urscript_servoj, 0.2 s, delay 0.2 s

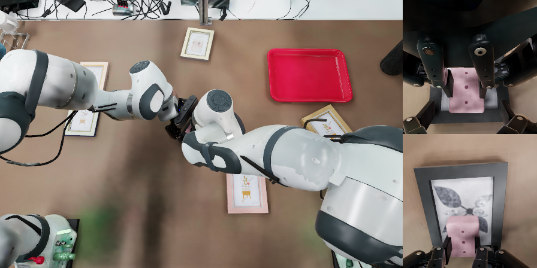R joints 80 40 -24 -109 40 159 148, 390 39 37, 14 24 -96, -87 50 0, 35. L joints -25 36 -21 -116 -29 152 105, 401 59 20, -22 -38 -90, -87 49 0, 89. Camera 10 -22 973, 36 3 -93, 2 -100 -3
servoj([1.4022, 0.6964, -0.4173, -1.9076, 0.6979, 2.7735, 2.5769]) # right
rq_move(154) # right
servoj([-0.4323, 0.6258, -0.3582, -2.0179, -0.5094, 2.6552, 1.8342]) # left
rq_move(0) # left

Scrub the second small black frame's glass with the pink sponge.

servoj([1.4956, 0.6816, -0.4593, -1.9711, 0.7713, 2.7955, 2.5552]) # right
rq_move(254) # right
servoj([-0.4292, 0.6395, -0.3602, -2.0213, -0.5130, 2.6627, 1.8428]) # left
